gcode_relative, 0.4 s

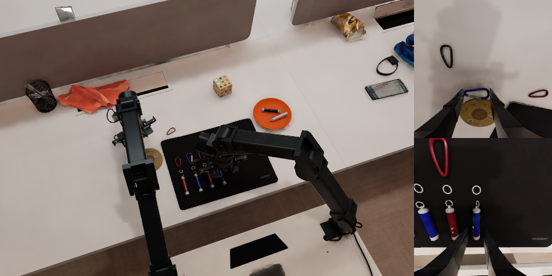R 296 15 31, 3 -2 -100, -2 -100 2, 24. L 528 267 32, 13 4 -99, 29 -96 -1, 46. Camera -238 265 1246, 49 -17 -86, -33 -94 0

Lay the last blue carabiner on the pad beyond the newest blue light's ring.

T1 G91 G1 X43.0 Y-77.1 Z11.8 A-0.7 B1.0 C25.3 S24.7
T2 G91 G1 X-45.4 Y-88.6 Z0.6 A-2.8 B2.6 C24.5 S35.3
